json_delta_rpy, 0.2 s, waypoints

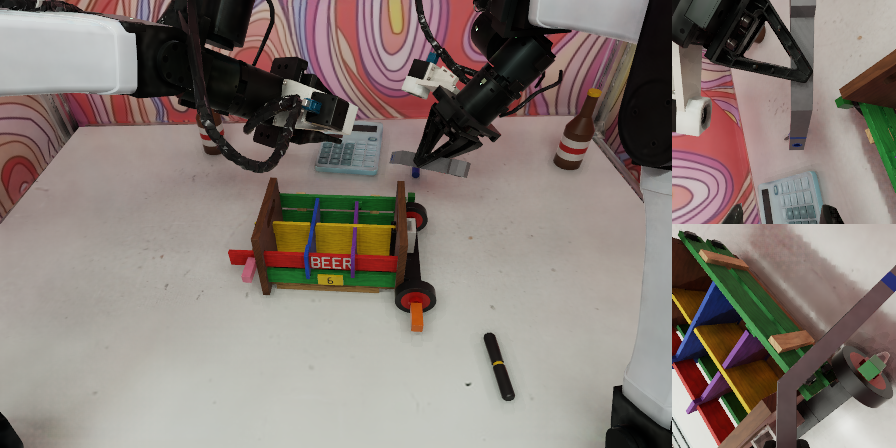R 385 -146 144, -6 61 -79, 51 -66 -55, 8. L 371 -23 211, 34 -78 -52, -54 29 -79, 36. Camera -127 -34 495, 74 2 -68, 0 -100 -3

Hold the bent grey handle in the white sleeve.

{"right": {"position": {"x": -11.1, "y": 8.3, "z": 24.4}, "rotation": {"roll": 4.0, "pitch": -1.1, "yaw": 0.0}, "grip": 0.00}, "left": {"position": {"x": 0.3, "y": 0.1, "z": 0.3}, "rotation": {"roll": 0.0, "pitch": -0.1, "yaw": -0.1}}}
